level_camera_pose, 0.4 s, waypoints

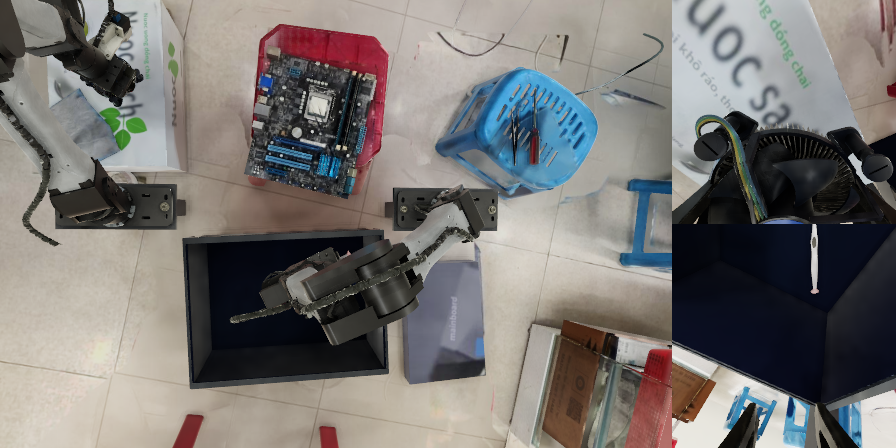R 120 1029 -142, 42 90 -11, -36 28 89, 40. L -371 1036 287, 4 100 1, 88 -3 -47, 86. Camera 1354, 11 99 -3, 99 -11 0
R530757214542590489464528589040 L407759322504600501588497453086

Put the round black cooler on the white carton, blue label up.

R525792207505600500448503585040 L408772327508599511587498451045
